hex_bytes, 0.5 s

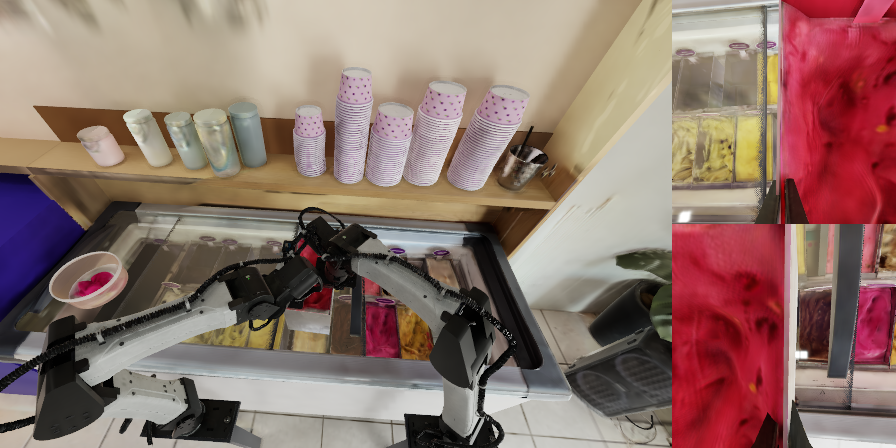R 8 635 375, -9 96 25, 99 11 -8, 5. L -104 607 349, 1 76 65, 99 7 -10, 4. Camera 836, 2 73 68, 100 -3 0

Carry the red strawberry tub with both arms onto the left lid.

79A4518CB8B280A82DFFF76A44082B8467E4843FFF
